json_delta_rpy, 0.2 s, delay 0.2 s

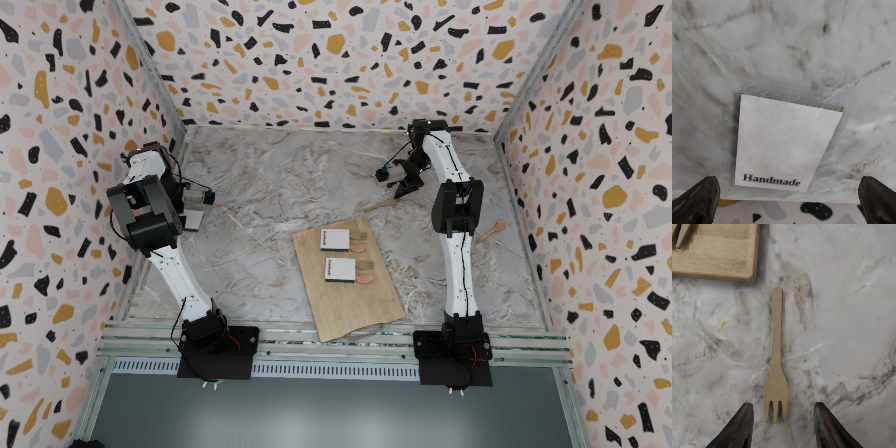R 457 -172 54, -16 39 -91, 92 40 1, 44. L 358 472 44, -5 2 -100, -99 -13 5, 91. Camera -190 14 960, 50 -1 -87, 2 -100 2

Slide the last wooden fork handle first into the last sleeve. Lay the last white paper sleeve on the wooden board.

{"right": {"position": {"x": 0.3, "y": -0.1, "z": 0.6}, "grip": 0.49}, "left": {"position": {"x": 0.1, "y": 0.2, "z": 0.5}, "rotation": {"roll": 0.2, "pitch": 0.0, "yaw": 0.0}, "grip": 1.00}}
